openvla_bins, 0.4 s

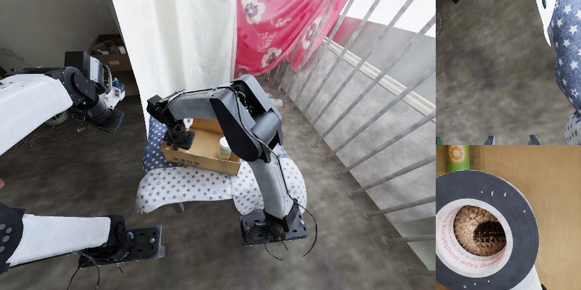R -144 8 641, -7 44 89, 97 24 -4, 39. L -357 -67 512, -36 18 91, 89 37 28, 27. Camera 580, 4 -59 -80

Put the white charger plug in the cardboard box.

128 128 128 128 128 128 138 128 128 128 128 128 128 72
